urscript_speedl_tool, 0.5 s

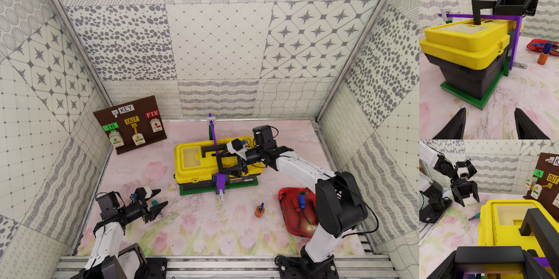R 32 680 423, -97 23 -11, -12 -1 99, 71. L -203 765 324, 80 20 57, 58 1 -81, 57. Camera 895, -2 78 62, 100 2 0

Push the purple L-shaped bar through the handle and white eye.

speedl(in_tool([0.007, 0.001, -0.022, 0.02, -0.01, -0.01]), a=5) # right
rq_move(30) # right
speedl(in_tool([-0.014, -0.009, -0.003, 0.18, -0.16, -0.23]), a=5) # left
rq_move(135) # left
